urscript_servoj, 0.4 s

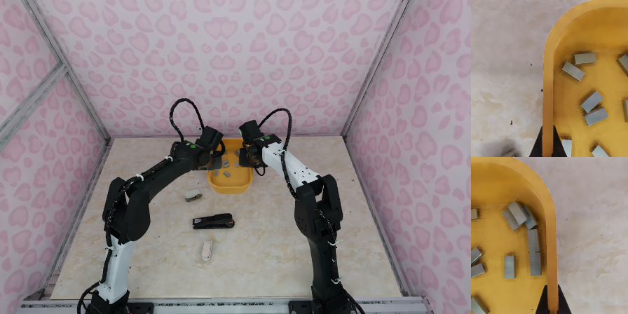R joints 24 122 108 -48 8 24, 491 -108 123, 48 8 -87, -2 -99 -11, 5. L joints -32 126 111 -43 -15 -29, 492 48 121, 56 -6 -83, 0 -100 7, 5. Camera -128 -51 883, 65 0 -76, -1 -100 -1
servoj([0.4230, 2.1278, 1.8922, -0.8322, 0.1356, 0.4268]) # right
rq_move(240) # right
servoj([-0.5585, 2.1922, 1.9364, -0.7562, -0.2571, -0.5027]) # left
rq_move(242) # left

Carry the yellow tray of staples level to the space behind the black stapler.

servoj([0.4168, 2.2338, 2.0402, -0.8771, 0.1398, 0.4092]) # right
rq_move(255) # right
servoj([-0.5259, 2.2592, 2.0213, -0.7648, -0.2228, -0.4831]) # left
rq_move(255) # left
